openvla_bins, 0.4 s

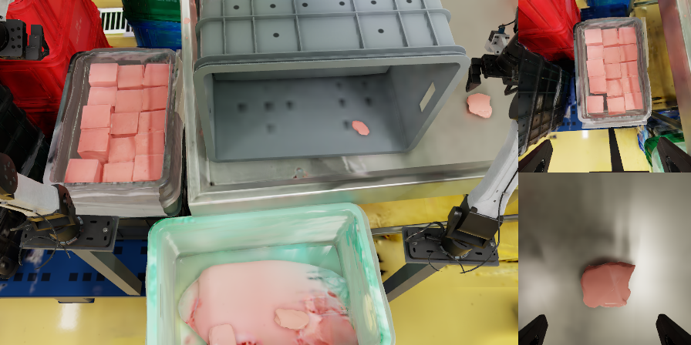R 577 -210 1093, -2 44 90, 100 9 -2, 95. L -470 -243 856, -1 -3 100, 100 3 1, 95. Camera 938, 2 -45 -89

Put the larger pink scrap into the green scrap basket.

128 128 128 128 128 128 255 128 128 128 128 128 128 255
